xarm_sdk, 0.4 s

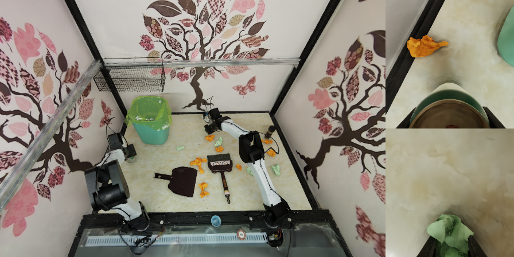R 576 -55 14, 46 28 -84, 52 -85 0, 33. L 357 452 85, 53 22 -82, 38 -93 -1, 65. Camera -125 56 888, 63 0 -77, -2 -100 -1
right.set_servo_cartesian([575.9, -55.5, 14.2, 179.9, -32.3, 31.6])
right.set_gripper_position(307)
left.set_servo_cartesian([357.3, 452.4, 85.0, -179.6, -34.7, 22.0])
left.set_gripper_position(598)

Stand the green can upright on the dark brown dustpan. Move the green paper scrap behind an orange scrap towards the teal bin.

right.set_servo_cartesian([572.7, -58.9, 28.5, 179.6, -32.0, 31.2])
right.set_gripper_position(0)
left.set_servo_cartesian([348.2, 439.9, 123.5, -179.4, -32.6, 21.1])
left.set_gripper_position(492)
